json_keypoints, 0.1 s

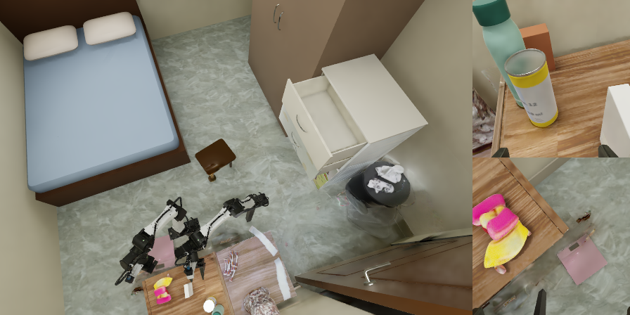R 177 -457 405, 39 -35 -85, -64 -77 3, 94. L 319 -215 346, 95 -12 -30, -17 -98 -14, 59. Camera 319 6 1778, -37 14 -92, 35 94 0
{"right": {"points": [130.3, -414.4, 507.3, 213.8, -413.1, 404.0, 141.0, -500.7, 406.8]}, "left": {"points": [205.7, -200.7, 382.4, 312.6, -253.1, 340.3, 325.6, -176.3, 351.3]}}

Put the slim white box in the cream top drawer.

{"left": {"points": [190.3, -248.3, 368.3, 302.0, -302.0, 344.4, 312.3, -224.7, 346.0]}}
